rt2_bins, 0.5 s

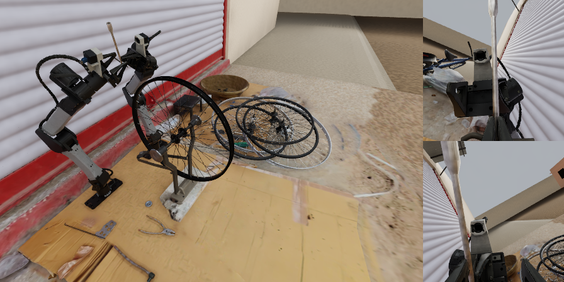R 182 -18 687, 28 85 45, 87 -3 -48, 54. L 146 31 675, 13 -94 31, -92 0 40, 5. Camera 837 -520 887, -37 70 -61, 88 47 0

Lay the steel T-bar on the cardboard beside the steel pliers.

0 130 129 127 127 130 127 108 128 128 128 127 128 128 255
